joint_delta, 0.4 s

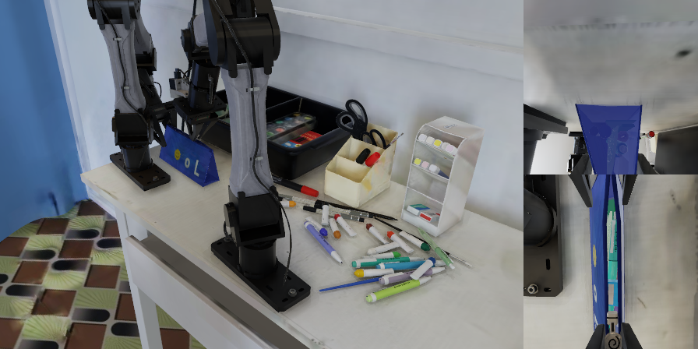R joints 69 99 75 -49 -7 -20, 109 134 103, -3 31 -95, 100 1 -3, 14. L joints 54 88 37 -75 25 -30, 99 255 46, 3 -68 -73, 100 5 -1, 34. Camera -363 -685 530, 55 67 -50, 77 -63 0

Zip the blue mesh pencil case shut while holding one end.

R524555565501514508494 L500500500500500500493
